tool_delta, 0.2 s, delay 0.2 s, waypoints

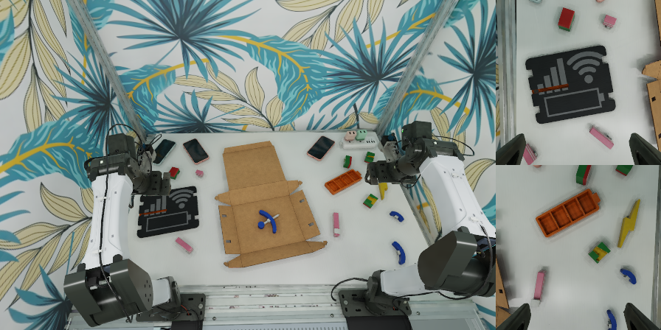R 416 644 454, -1 93 37, 100 0 2, 82. L -302 628 415, -1 91 41, 100 0 2, 93. Camera 859, -1 78 62, 100 2 0

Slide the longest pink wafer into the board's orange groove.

R425429572498470515473 L501500500501500500500
